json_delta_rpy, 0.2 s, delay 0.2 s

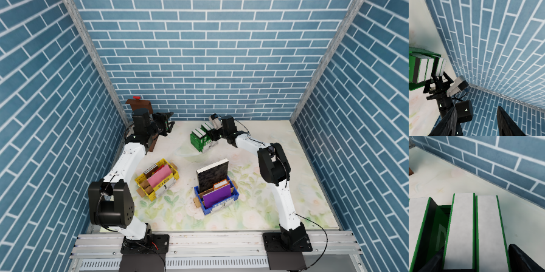R 578 1 108, 67 52 -54, 61 -79 0, 61. L 478 206 309, 81 -53 -27, 34 4 94, 46. Camera -130 60 895, 65 -1 -76, -1 -100 1

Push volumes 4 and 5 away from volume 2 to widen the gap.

{"right": {"position": {"x": -14.8, "y": -11.2, "z": 10.6}, "grip": 0.65}}
